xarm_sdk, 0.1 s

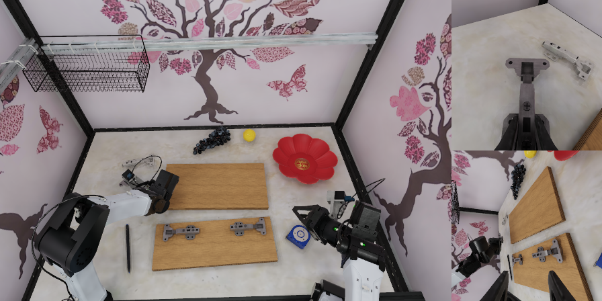R 225 -262 177, 69 57 -46, -15 -50 -85, 42. L 383 262 69, 59 60 -55, 75 -65 11, 16. Camera -115 -47 891, 63 -1 -77, -2 -100 -1
right.set_servo_cartesian([225.0, -262.4, 176.9, -118.1, -14.9, -42.6])
right.set_gripper_position(379)
left.set_servo_cartesian([382.5, 262.2, 69.1, 169.0, -56.2, 58.5])
left.set_gripper_position(144)

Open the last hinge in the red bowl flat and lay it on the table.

right.set_gripper_position(381)
left.set_servo_cartesian([371.2, 299.5, 57.3, 179.8, -58.7, 58.4])
left.set_gripper_position(0)
